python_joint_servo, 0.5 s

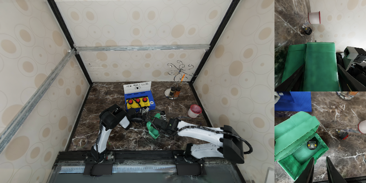R joints 60 72 44 -52 31 51, 185 -153 106, 51 -12 -85, 6 -98 18, 29. L joints -41 124 41 78 56 -84, 230 -80 105, -13 -99 -5, -6 -4 100, 76. Camera -135 40 883, 65 1 -76, 0 -100 -1
right.servo_j([1.050, 1.264, 0.776, -0.907, 0.539, 0.891])
right.gripper.move(0.029)
left.servo_j([-0.718, 2.160, 0.722, 1.365, 0.981, -1.467])
left.gripper.move(0.076)

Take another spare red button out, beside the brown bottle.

right.servo_j([1.203, 1.287, 0.725, -0.777, 0.769, 1.211])
right.gripper.move(0.028)
left.gripper.move(0.066)
